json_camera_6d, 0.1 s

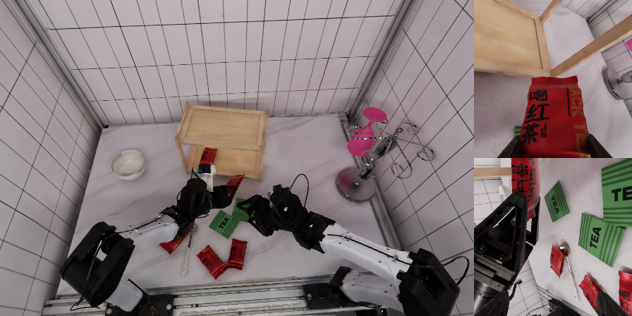R 29 172 846, -73 0 68, 48 72 51, 73. L -28 107 924, 63 -27 73, 72 -14 -68, 49. Camera 948, -1 -56 -83
{"right": {"position": [0.029, 0.172, 0.846], "rotation": [0.486, -0.696, 0.528, 0.476, 0.718, 0.508], "gripper": 0.073}, "left": {"position": [-0.028, 0.107, 0.924], "rotation": [-0.289, -0.951, -0.109, 0.720, -0.140, -0.679], "gripper": 0.049}}

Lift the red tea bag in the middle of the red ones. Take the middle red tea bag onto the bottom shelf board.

{"right": {"position": [0.035, 0.211, 0.864], "rotation": [0.453, -0.788, 0.418, 0.764, 0.584, 0.273], "gripper": 0.074}, "left": {"position": [-0.046, 0.094, 0.971], "rotation": [0.033, -0.909, -0.415, 0.847, 0.246, -0.472], "gripper": 0.036}}
